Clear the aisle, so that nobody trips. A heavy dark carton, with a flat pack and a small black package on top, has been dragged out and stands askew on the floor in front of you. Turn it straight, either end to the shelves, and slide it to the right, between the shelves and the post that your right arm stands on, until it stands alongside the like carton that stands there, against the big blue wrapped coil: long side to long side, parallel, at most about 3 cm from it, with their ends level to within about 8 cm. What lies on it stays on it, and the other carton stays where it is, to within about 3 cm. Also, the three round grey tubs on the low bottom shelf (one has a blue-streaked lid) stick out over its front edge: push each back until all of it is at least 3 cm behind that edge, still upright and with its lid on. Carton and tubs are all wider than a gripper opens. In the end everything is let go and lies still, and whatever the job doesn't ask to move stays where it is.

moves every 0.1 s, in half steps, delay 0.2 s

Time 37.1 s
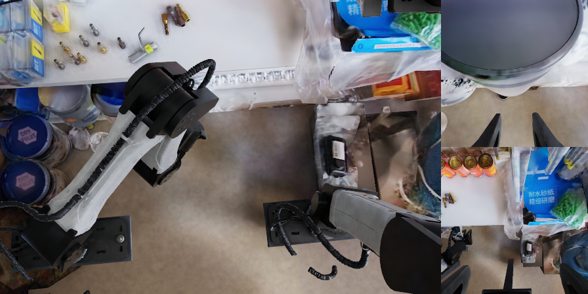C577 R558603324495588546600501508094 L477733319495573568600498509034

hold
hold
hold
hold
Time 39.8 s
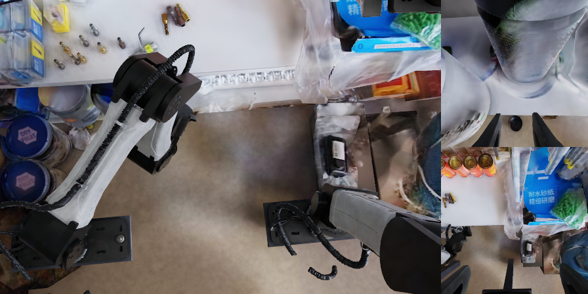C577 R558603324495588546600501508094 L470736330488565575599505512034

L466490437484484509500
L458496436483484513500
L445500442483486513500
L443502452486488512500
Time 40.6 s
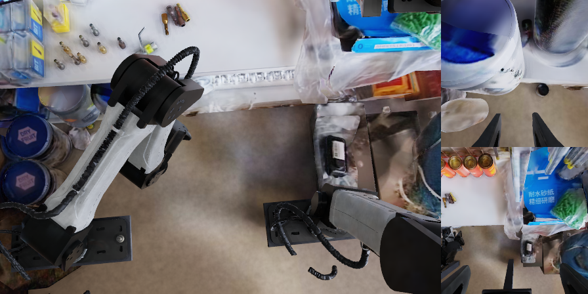C577 R558603324495588546600501508094 L458733313474573563596516522034

L469504501
L474508498
L481512495498506500500
L486516489496508499500
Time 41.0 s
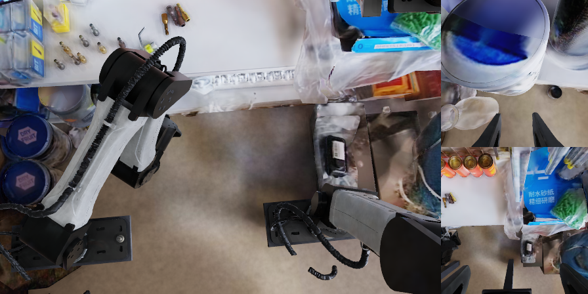C577 R558603324495588546600501508094 L452732314470573562595517527034

L490516490496510497500
L490516488496510497500
L490518486496510497500
L496514489496510497500
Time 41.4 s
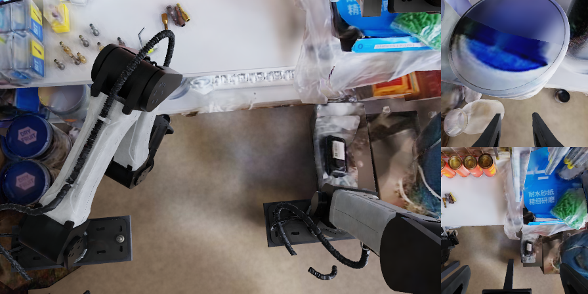C577 R558603324495588546600501508094 L448732314468572562594518528034

L504514490496510497500
L508512491496510497500
L508514491496510497500
L508514491497510495500
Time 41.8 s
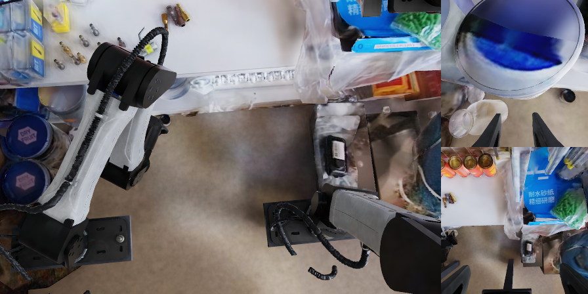C577 R558603324495588546600501508094 L447732313468572562594518527034

L508514491497508495500
L506512491496506497500
L503506494
L502502498
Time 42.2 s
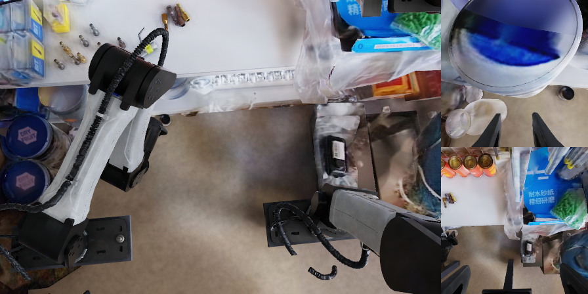C577 R558603324495588546600501508094 L447733313471573562595517525034

hold
hold
hold
hold
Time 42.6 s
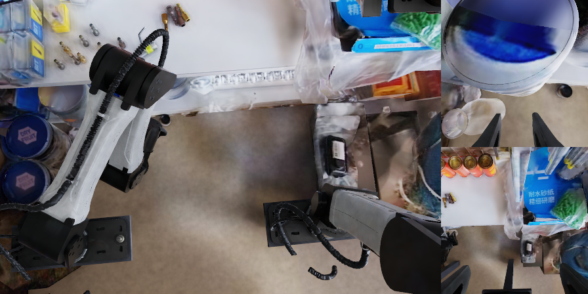C577 R558603324495588546600501508094 L448734313472574562596517523034

L492502521504500503500
L489504543507502505500
L487504565513502508500
L494500580517504509500
L500498583518508513500
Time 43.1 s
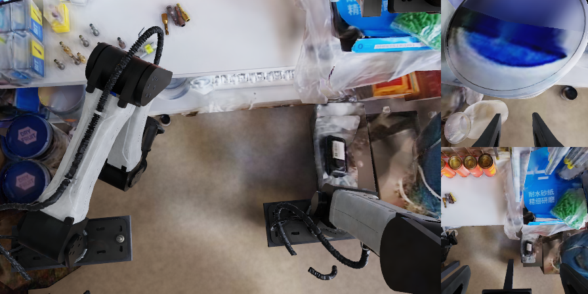C577 R558603324495588546600501508094 L446734314470573562595518524034

L499494587522506514500
L499488599526504515500
L499478609530502513500
L499470611532502514500
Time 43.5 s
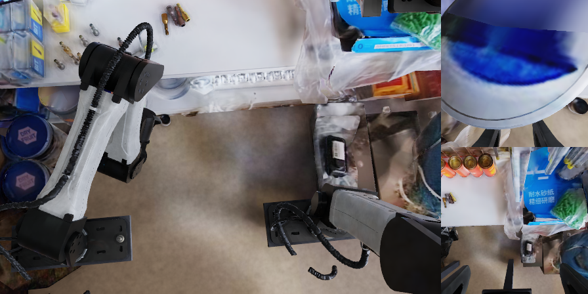C577 R558603324495588546600501508094 L444738321469570564595524520034

L499466611530502513500
L498464607528502513500
L498464605526502513500
L498466591525500510500
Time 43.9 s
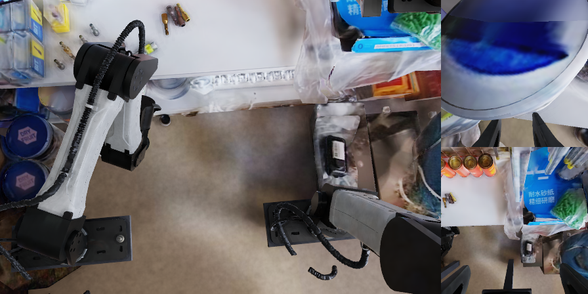C577 R558603324495588546600501508094 L443739332467564570594528519034

L500468579521500508500
L501470551517498505500
L502474533514498502500
L504476499509494495500
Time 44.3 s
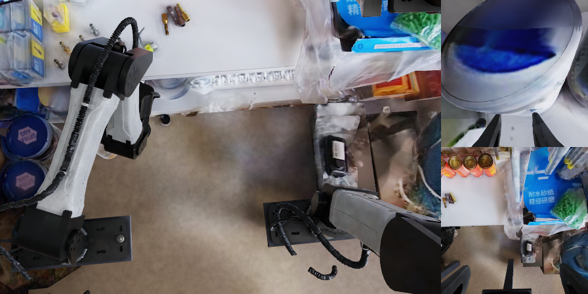C577 R558603324495588546600501508094 L443737341466558574593531519034

L507478469506494491500
L508478444500490486500
L509476435499486480500
L516472456504486478500
